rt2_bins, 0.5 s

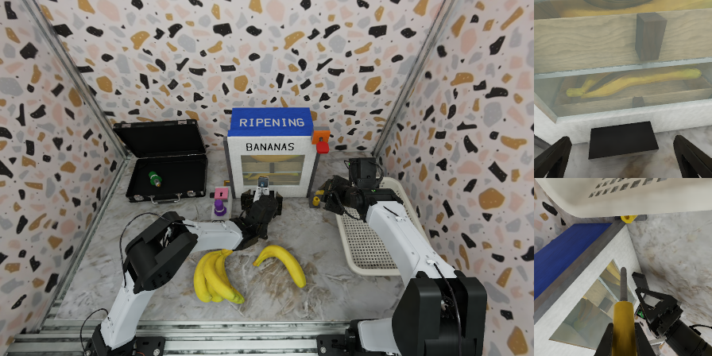R 386 -239 184, 61 37 -71, -80 32 -52, 19. L 454 -59 88, 94 -9 -32, -10 -99 -1, 95. Camera -60 -57 795, 64 -2 -77, -1 -100 1

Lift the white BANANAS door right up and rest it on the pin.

0 110 142 154 136 61 121 255 128 128 128 128 128 128 0
